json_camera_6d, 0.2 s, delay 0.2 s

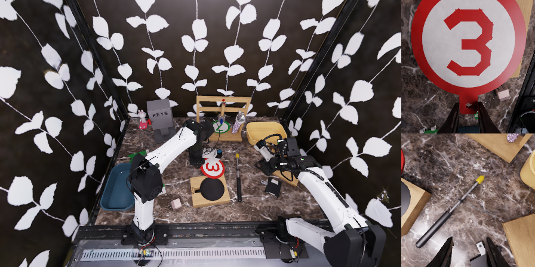R 286 146 798, -34 16 92, 81 -44 38, 39. L -15 150 800, 3 69 73, 4 72 -69, 24. Camera 873, 1 -64 -77
{"right": {"position": [0.286, 0.146, 0.798], "rotation": [-0.469, -0.883, -0.017, 0.814, -0.440, 0.380], "gripper": 0.039}, "left": {"position": [-0.015, 0.150, 0.800], "rotation": [0.999, -0.051, 0.009, 0.043, 0.724, -0.688], "gripper": 0.024}}

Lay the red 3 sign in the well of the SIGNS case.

{"right": {"position": [0.286, 0.146, 0.798], "rotation": [-0.469, -0.883, -0.016, 0.814, -0.439, 0.380], "gripper": 0.040}, "left": {"position": [-0.008, 0.232, 0.790], "rotation": [0.986, -0.141, 0.089, 0.167, 0.779, -0.605], "gripper": 0.012}}
